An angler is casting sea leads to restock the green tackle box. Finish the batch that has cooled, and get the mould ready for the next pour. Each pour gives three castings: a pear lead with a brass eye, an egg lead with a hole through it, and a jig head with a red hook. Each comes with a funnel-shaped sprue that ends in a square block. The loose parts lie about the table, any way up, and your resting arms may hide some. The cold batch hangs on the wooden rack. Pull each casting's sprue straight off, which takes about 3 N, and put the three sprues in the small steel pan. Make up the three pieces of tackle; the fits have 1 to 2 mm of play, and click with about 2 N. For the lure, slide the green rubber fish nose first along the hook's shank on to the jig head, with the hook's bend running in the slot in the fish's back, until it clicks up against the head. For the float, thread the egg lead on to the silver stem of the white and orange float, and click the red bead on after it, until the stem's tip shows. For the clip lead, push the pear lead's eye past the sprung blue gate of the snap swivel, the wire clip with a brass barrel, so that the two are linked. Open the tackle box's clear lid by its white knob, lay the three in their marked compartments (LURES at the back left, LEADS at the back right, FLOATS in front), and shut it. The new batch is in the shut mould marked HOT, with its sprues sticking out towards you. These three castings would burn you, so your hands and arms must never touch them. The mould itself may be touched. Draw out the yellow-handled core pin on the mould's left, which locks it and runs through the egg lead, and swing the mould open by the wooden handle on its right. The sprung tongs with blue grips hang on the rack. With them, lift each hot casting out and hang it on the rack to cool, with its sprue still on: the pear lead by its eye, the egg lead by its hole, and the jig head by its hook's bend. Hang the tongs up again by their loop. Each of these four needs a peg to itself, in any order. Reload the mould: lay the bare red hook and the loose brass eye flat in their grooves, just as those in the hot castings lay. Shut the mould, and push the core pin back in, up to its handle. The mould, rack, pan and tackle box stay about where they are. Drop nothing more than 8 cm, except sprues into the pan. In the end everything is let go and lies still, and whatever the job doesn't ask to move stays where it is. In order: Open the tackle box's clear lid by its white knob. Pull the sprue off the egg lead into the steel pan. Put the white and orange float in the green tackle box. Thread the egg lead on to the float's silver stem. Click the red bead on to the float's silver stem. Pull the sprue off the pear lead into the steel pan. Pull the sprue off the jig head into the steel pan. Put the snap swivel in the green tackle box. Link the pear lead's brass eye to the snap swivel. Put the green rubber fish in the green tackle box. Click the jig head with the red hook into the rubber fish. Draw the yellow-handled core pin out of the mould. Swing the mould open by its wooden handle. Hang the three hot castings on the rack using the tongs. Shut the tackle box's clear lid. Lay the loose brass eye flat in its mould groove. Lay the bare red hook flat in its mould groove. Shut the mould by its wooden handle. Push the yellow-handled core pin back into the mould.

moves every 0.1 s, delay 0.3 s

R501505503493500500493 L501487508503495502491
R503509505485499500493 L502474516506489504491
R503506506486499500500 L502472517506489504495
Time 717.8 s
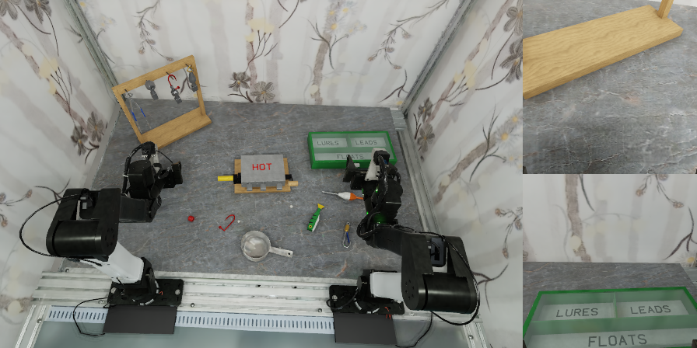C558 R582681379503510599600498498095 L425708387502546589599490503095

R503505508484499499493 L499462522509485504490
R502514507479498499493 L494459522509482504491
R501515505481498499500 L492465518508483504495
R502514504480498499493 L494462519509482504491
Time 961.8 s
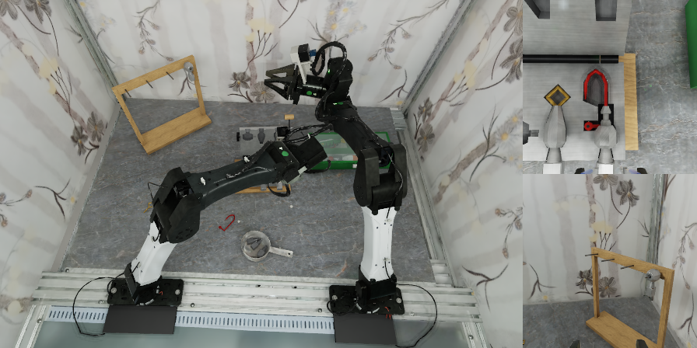C558 R506638414402492515515499599031 L520690373500581559600497505030

L496513501498499503500
L497512498498500503500
L497511496497500503500
L498509494497501502500
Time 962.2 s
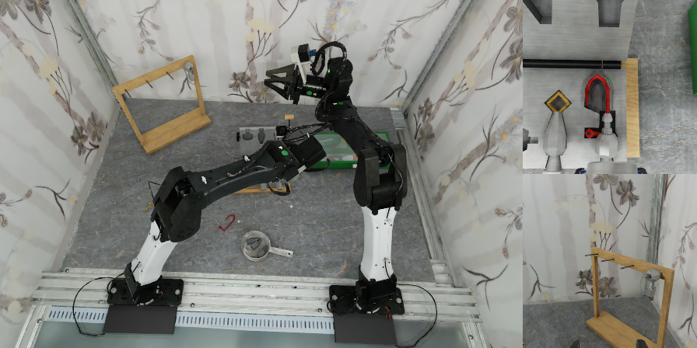C558 R506638414402492515515499599031 L520691375499580560600497506030

L499508494497501502500
L499508494497501502500
L501498498
L501486501503500498500
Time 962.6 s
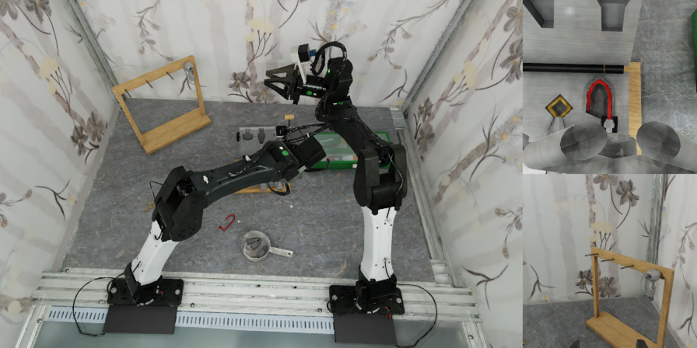C558 R506638414402492515515499599031 L519693376497580560600499507030

L501484502504500498500
L501484503504500498500
L501484503503500498471
L500484503503499498471
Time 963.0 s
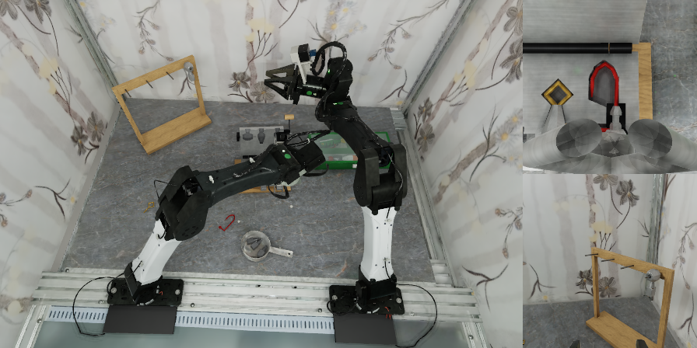C558 R506638414402492515515499599031 L518698374495583556600502506030

L499485503503499498474
L500486502503500498474
L499490502503500499474
L500495502
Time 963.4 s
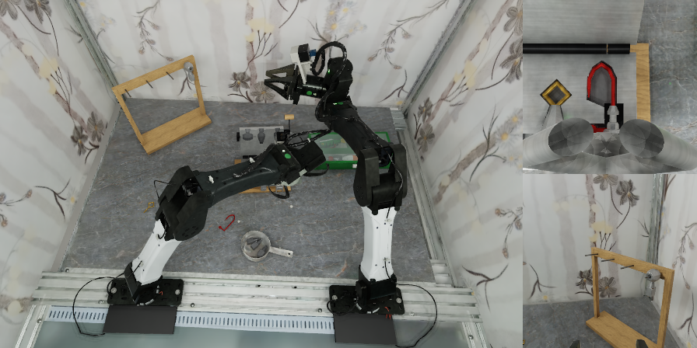C558 R506638414402492515515499599031 L519697374496583556600501506027

L500500502
L501503502
L502503501
L502503501
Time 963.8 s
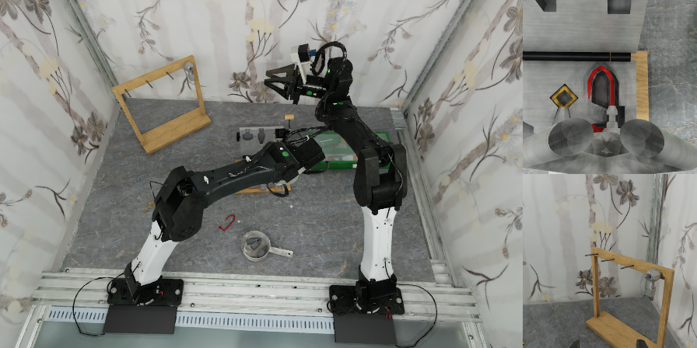C558 R506638414402492515515499599031 L518693374496581558600500507027

L502503501
L502503501
L502503501
L501503500
L501504500
L500504500
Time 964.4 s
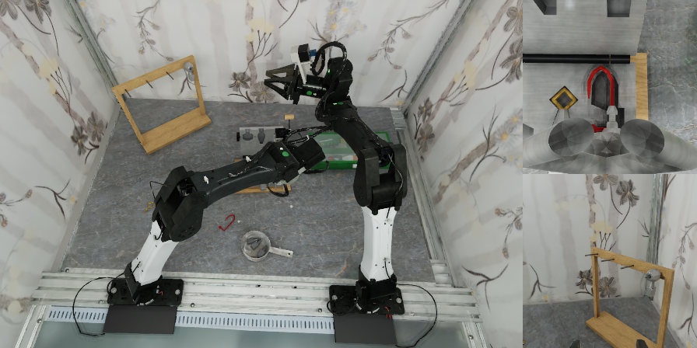C558 R506638414402492515515499599031 L518693375496581558600500506027

L500504500
L500504499
L500504499
L499497499
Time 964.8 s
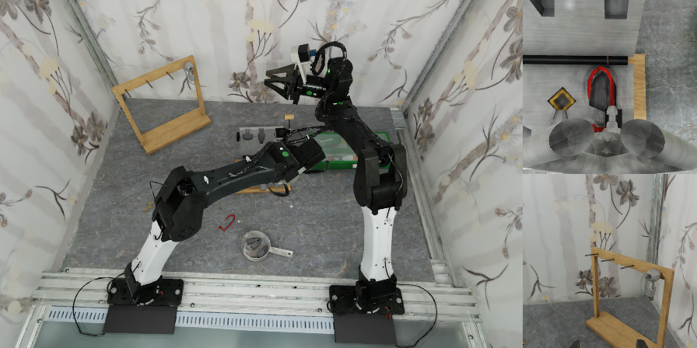C558 R506638414402492515515499599031 L519693375497581559600499506027

L499490500
L499478499
L500467499
L490464499502498502490
L478468498504496505490
L458471498509493509490
L445461499515491509490
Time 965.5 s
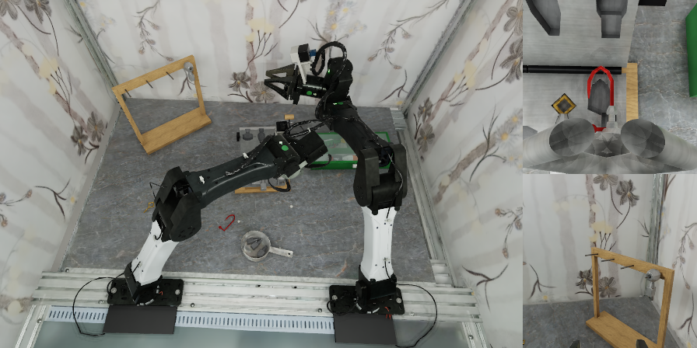C558 R506638414402492515515499599031 L520685375499580560600497506027

L441454502519490507490
L446451509521490504490
L456458513520490502490
L458467516519490504490
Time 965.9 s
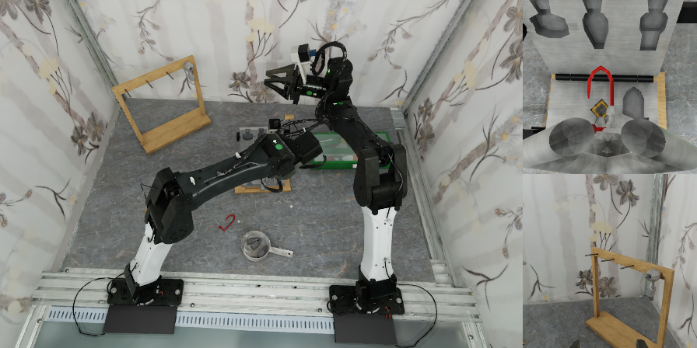C558 R506638414402492515515499599031 L509680374488575565599506510027

L458472516520490505490
L463474515518492504490
L461471517519491504490
L461467520521491504490
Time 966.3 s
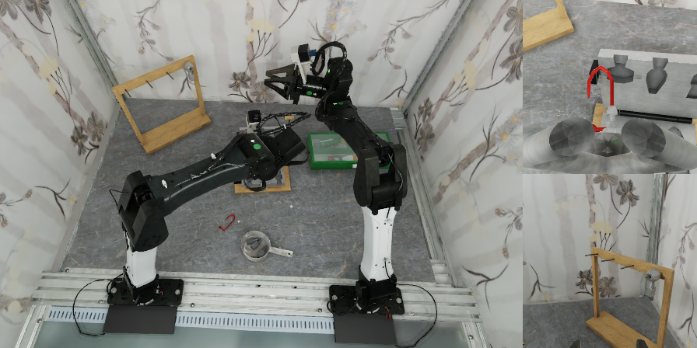C558 R506638414402492515515499599031 L496670377480563575598508520027

L466471517519492503490
L465473519520491504490
L464473522522491504490
L470475518519492503490
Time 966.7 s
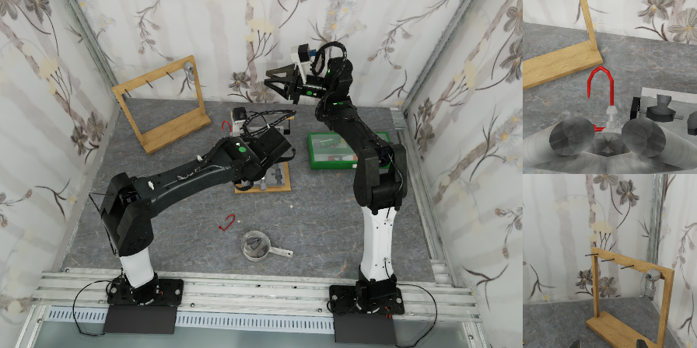C558 R506638414402492515515499599031 L485667382471549582595510528027

L468475522520492503490
L469473526523492502490
L473476521520493502490
L473476526521492502490
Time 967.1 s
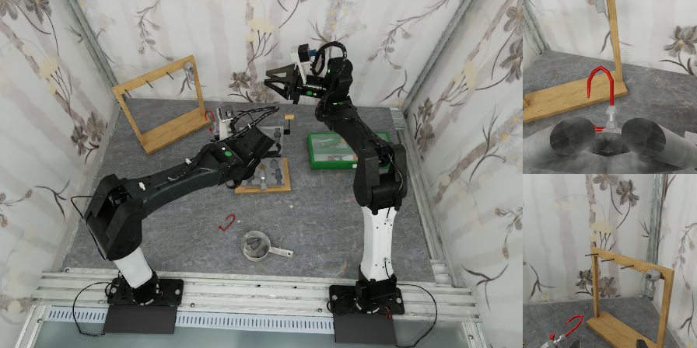C558 R506638414402492515515499599031 L474665387462535586593512536027

L475475529523492501490
L478480525521493501490
L479486526518494501490
L485488524515497500490
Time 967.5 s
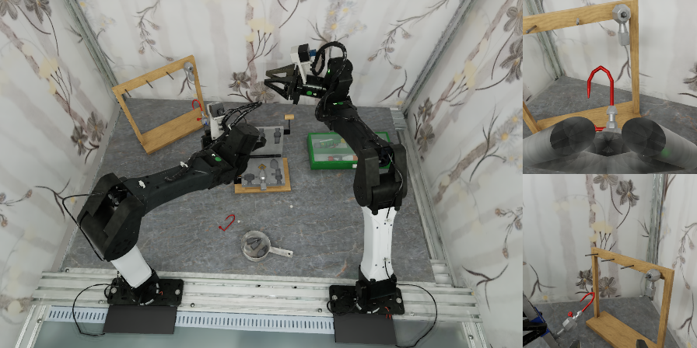C558 R506638414402492515515499599031 L466663395455519587589511544027

L486488523513498500490
L489489518511499499490
L492492516508501499490
L495494514506503499490
